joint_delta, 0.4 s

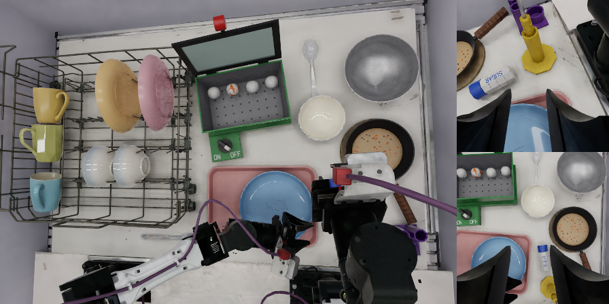R joints 3 64 89 -60 -2 -1, 282 -285 359, 81 7 -58, 9 -100 0, 46. L joints -68 121 71 34 30 22, 149 -248 116, -14 -96 -25, -95 20 -22, 40. Camera 288 -206 876, 8 19 -98, 0 -98 -19

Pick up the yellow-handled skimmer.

L451601539700371325501
